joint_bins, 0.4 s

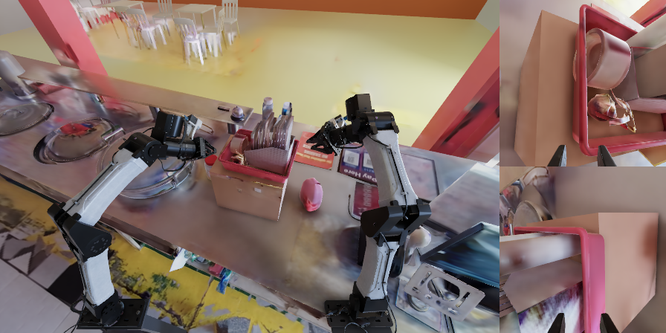R joints 3 117 140 -78 -35 42, 457 -279 338, 45 60 -66, -27 -62 -74, 28. L joints -31 114 127 -52 14 -30, 438 83 326, 52 -60 -61, -31 -80 52, 25. Camera -108 -70 836, 68 2 -74, 0 -100 -2

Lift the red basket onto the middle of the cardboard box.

128 130 131 126 127 126 79 127 126 125 131 127 128 70
